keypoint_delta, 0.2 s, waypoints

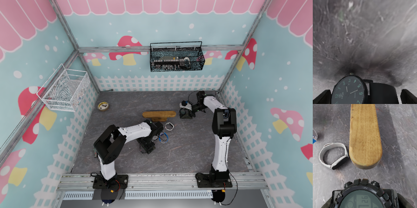R 195 811 548, -77 64 0, 1 1 100, 70. L -85 863 310, -22 97 -7, 67 10 -74, 86. Camera 888, 0 78 62, 100 0 0

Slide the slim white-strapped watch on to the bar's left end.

R500500500500500510500500490 L500500500497500504503501497
